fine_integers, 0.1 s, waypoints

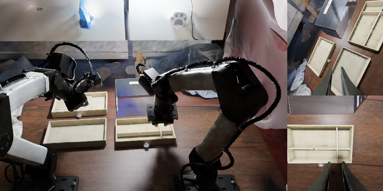R 218 -122 83, 33 1 -94, 8 -100 1, 28. L 262 155 154, 56 -34 -76, -79 -48 -37, 20. Camera -555 -53 761, 81 -1 -58, -1 -100 0
21778,-12170,8252,30937,1223,5305,2770,26205,15462,15386,-24565,15880,-10830,2049

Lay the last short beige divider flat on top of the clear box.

26726,-11754,5296,31110,1219,5334,2870,26205,15462,15386,-24565,15754,-10867,2088
